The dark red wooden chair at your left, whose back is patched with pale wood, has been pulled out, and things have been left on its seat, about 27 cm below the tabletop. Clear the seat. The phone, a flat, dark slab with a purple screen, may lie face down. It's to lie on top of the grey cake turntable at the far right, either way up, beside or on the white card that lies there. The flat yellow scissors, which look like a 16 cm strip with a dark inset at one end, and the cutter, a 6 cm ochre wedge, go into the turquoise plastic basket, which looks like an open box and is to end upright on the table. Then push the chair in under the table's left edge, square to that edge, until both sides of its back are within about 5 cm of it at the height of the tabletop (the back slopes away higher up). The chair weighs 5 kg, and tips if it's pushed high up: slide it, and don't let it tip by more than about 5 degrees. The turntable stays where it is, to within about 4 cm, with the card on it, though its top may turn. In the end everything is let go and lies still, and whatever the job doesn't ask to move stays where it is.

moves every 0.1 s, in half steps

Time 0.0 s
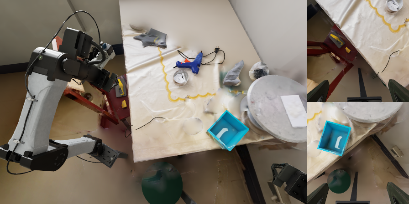C568 R606626239522588541587501451092 L454628326524590537586498450092

L493522518501492502500
L485544535499486503500
L467580560499474507500
L456602578498464510500
L446620587494458511493
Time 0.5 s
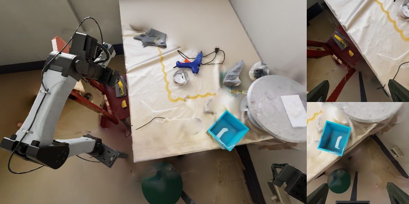C568 R606626239522588541587501451092 L451641337518589541592499461091

L441628589492456512493
L439628590495454513494
L439628590495452513500
L438628588495452513495
L436628589495450513500
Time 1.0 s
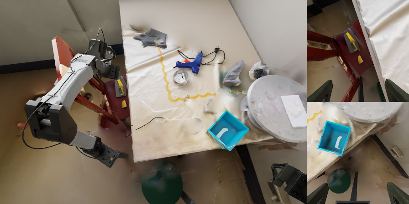C568 R606626239522588541587501451092 L442668359501590543599505487081

L434628588496450515495
L434628588496450515500
L435622590497450514500
L436608602502450514500
L438598612508450514494
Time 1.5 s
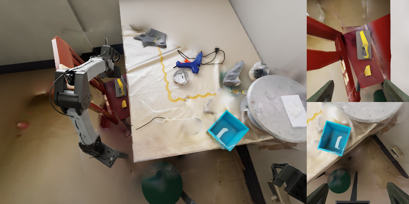C568 R606626239522588541587501451092 L432699376483592534598513516076

L438598612510450513494
L443608590509454511495
L449616573511458510500
L468616532512470503500
L483612501513482499500
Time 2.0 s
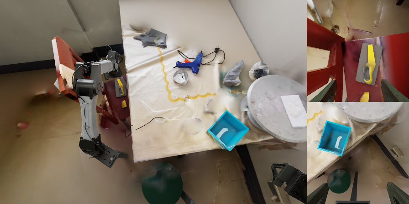C568 R606626239522588541587501451092 L426725391472590534591514539070

L498614490504490489500
L508634488495496483500
L516630506489498479500
L518606531490500476500
L516558552499498478500
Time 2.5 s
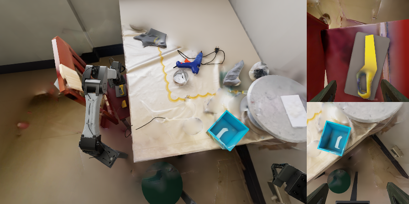C568 R606626239522588541587501451092 L428750389481594528591507540070

L513528553503498481500
L504510535503498488500
L501506522503498492500
L496506511
L496506511
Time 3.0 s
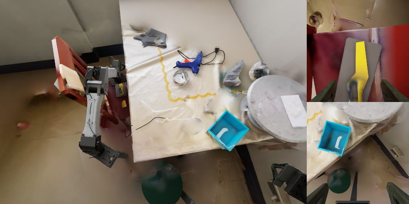C568 R606626239522588541587501451092 L430752394486595529591501540070

L493504510
L493504510
L492502508
L495500504
hold
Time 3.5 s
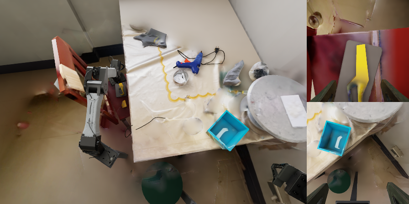C568 R606626239522588541587501451092 L429752395487595529591500541070

hold
hold
L502520504500498500493
L501540506500496500493
L501552502
L500554496
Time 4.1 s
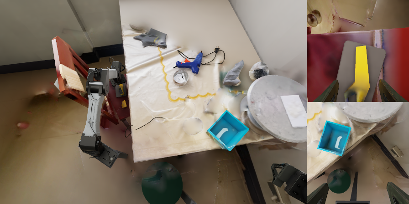C568 R606626239522588541587501451092 L429759395487595528590500543063

L502540499
L501526508
L500510511
L502502510
L501498508
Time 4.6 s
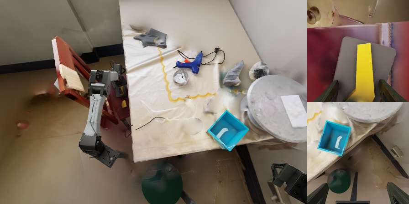C568 R606626239522588541587501451092 L429764395487595528590500543063

L501496508
L501498506
L501498506
L502498504
hold
hold
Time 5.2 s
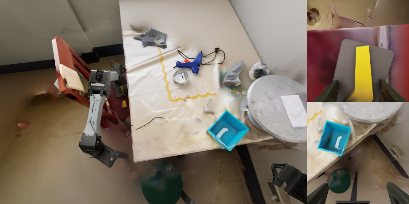C568 R606626239522588541587501451092 L429764395487595529590500543063

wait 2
L500502500
L500504500
L500504500499500503460
L498502501499500503460
L498502501499500503460
L497500499500500500462
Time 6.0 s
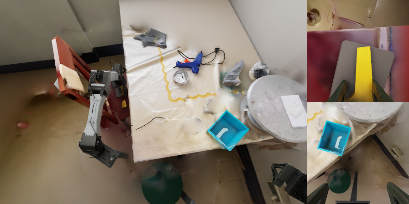C568 R606626239522588541587501451092 L429764396486595529590500543040

L497500499500500500462
L499502498498500501462
hold
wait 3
L499474498
L499446498
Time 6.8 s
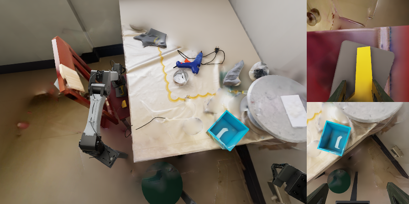C568 R606626239522588541587501451092 L429764396486595529590500543040

L493408484502500505490
L488370473509500511490
L481334478518500516490
L477314486523502523490
L481308512517502519490
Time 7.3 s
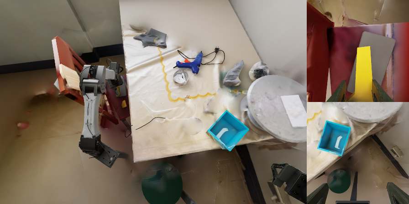C568 R606626239522588541587501451092 L425745386477593529589508545040

L488312533506504513490
L500308550506504504490
L509294575518504496490
L519276573530504489490
L526266560538504483490
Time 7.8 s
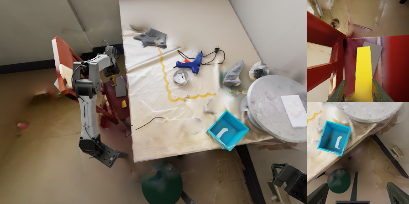C568 R606626239522588541587501451092 L424715392475593527589511544040

L550280524537514479490
L569296498532524479490
L602338453523542483490
L630382417512556488490
L646422395506568493490
